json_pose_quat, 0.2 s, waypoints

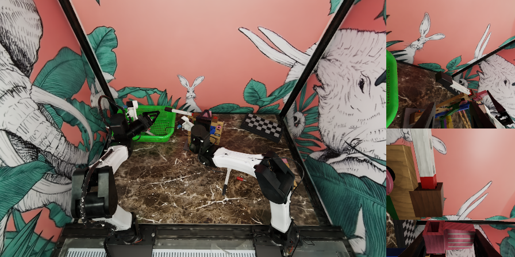R 444 -10 292, 96 -27 0, -1 0 100, 55. L 449 228 296, 75 -66 -4, -36 -45 82, 43. Camera -122 54 879, 64 0 -77, 1 -100 1
{"right": {"position": [0.444, -0.010, 0.292], "rotation": [0.563, 0.563, 0.425, 0.430], "gripper": 0.055}, "left": {"position": [0.449, 0.228, 0.296], "rotation": [0.518, 0.715, 0.082, 0.463], "gripper": 0.043}}

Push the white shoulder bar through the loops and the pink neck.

{"right": {"rotation": [0.563, 0.564, 0.422, 0.432], "gripper": 0.014}, "left": {"position": [0.456, 0.233, 0.286], "rotation": [0.583, 0.699, 0.162, 0.381], "gripper": 0.044}}
